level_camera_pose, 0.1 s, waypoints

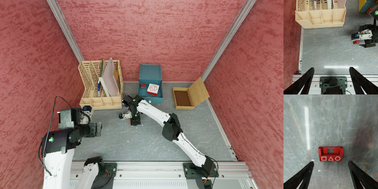R -49 765 363, -9 100 -1, -15 0 99, 83. L -262 565 223, 0 86 51, 100 0 0, 88. Camera 799, 1 78 63, 100 -1 0
R488691341491600499485500599083 L434641306500586551600500500088

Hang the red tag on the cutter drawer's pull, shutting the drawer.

R487696340492600500486499599082
